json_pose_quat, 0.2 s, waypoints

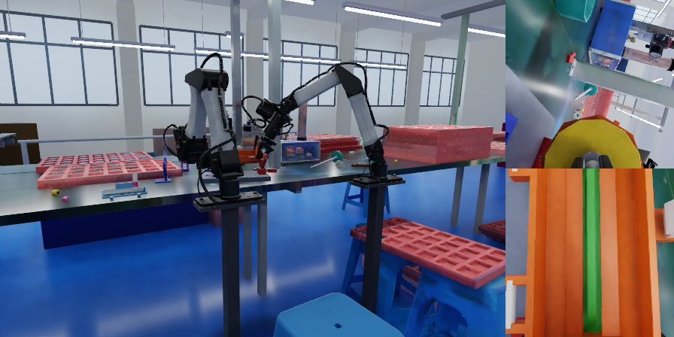R 323 57 105, 35 42 -84, 93 -26 25, 68. L 368 226 93, 49 -85 -19, 31 -4 95, 9. Camera -882 649 288, 89 -42 -18, -43 -90 0
{"right": {"position": [0.323, 0.057, 0.105], "rotation": [0.057, -0.744, -0.604, -0.279], "gripper": 0.068}, "left": {"position": [0.368, 0.226, 0.093], "rotation": [0.629, 0.714, 0.295, 0.087], "gripper": 0.009}}

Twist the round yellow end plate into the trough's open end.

{"right": {"position": [0.324, 0.056, 0.106], "rotation": [0.056, -0.748, -0.598, -0.282], "gripper": 0.028}, "left": {"position": [0.365, 0.224, 0.100], "rotation": [0.661, 0.701, 0.240, 0.120], "gripper": 0.000}}
